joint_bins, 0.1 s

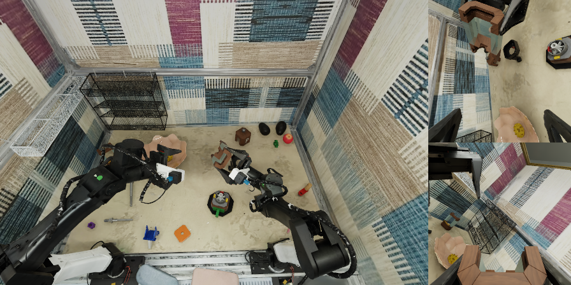R joints 16 74 24 78 -44 -26, 284 -108 305, 44 84 33, 51 -54 67, 76. L joints -37 66 71 -36 16 75, 261 57 308, 49 -71 -51, -62 13 -77, 92. Camera -132 -73 893, 64 -1 -77, -3 -100 -1

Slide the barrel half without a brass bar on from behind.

137 132 143 113 118 117 179 126 131 127 133 126 129 255
